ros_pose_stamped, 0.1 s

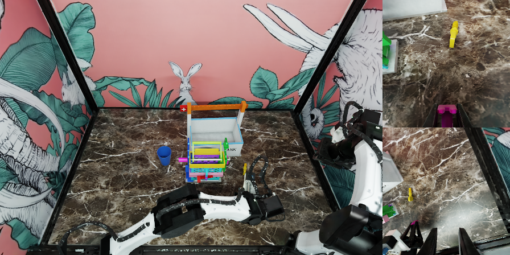R 264 -408 252, 35 3 -94, -43 -88 -19, 26. L 224 -179 38, 70 -9 -71, -13 -99 -1, 21. Camera -136 48 887, 64 -1 -76, 0 -100 1
right_pose: {position: {x: 0.2643, y: -0.4080, z: 0.2515}, orientation: {x: -0.956, y: 0.233, z: -0.168, w: 0.057}}
right_gripper: {position: 0.0259}
left_pose: {position: {x: 0.2237, y: -0.1791, z: 0.0380}, orientation: {x: 0.923, y: -0.063, z: 0.378, w: 0.022}}
left_gripper: {position: 0.0210}

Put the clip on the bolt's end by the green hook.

right_pose: {position: {x: 0.2890, y: -0.3704, z: 0.2605}, orientation: {x: -0.956, y: 0.200, z: -0.166, w: 0.138}}
right_gripper: {position: 0.0264}
left_pose: {position: {x: 0.2269, y: -0.1698, z: 0.0798}, orientation: {x: 0.917, y: -0.025, z: 0.393, w: 0.062}}
left_gripper: {position: 0.0071}
